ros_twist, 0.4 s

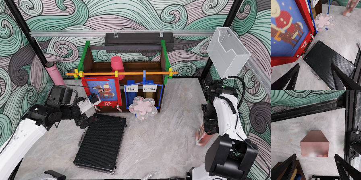R 242 -403 194, -1 -17 -99, -98 18 -2, 98. L 268 145 264, 45 -52 -73, -86 -48 -18, 80. Camera -127 -54 880, 65 0 -76, -1 -100 -1

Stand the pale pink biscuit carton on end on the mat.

right_twist: {linear: {x: 0.013, y: -0.022, z: -0.082}, angular: {x: -0.03, y: -0.05, z: 0.02}}
right_gripper: {position: 0.099}
left_twist: {linear: {x: 0.000, y: 0.000, z: 0.000}, angular: {x: 0.00, y: 0.00, z: 0.00}}
left_gripper: {position: 0.080}
